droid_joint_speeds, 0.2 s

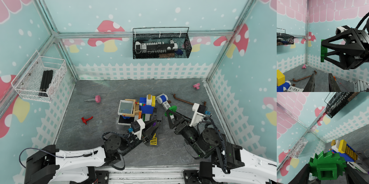R joints 72 40 47 -10 43 49, 188 -102 372, 88 48 -4, 30 -61 -74, 62. L joints -70 67 28 58 -10 1, 160 -33 336, 49 -81 32, -86 -51 5, 26. Camera -121 48 892, 63 -1 -77, -1 -100 0

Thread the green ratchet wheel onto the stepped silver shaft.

[0.00, 0.00, 0.00, -0.01, 0.00, 0.00, 0.79, 0.07, 0.13, 0.17, -0.08, 0.12, -0.02, 0.73]
